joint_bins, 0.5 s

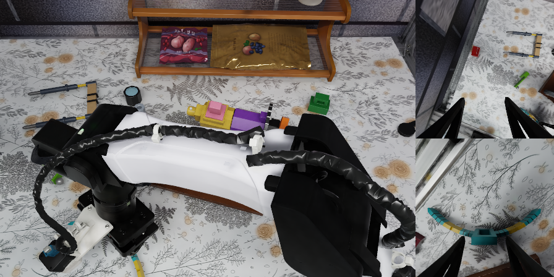R joints 66 135 118 -69 -9 -71, 170 141 47, -12 12 -99, 68 73 1, 69. L joints 24 70 68 -61 0 4, 262 425 203, 42 20 -88, 35 -94 -4, 70. Camera -30 4 590, 59 -2 -81, -2 -100 1

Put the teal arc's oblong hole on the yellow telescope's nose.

128 128 128 128 128 128 186 128 128 128 128 128 128 187
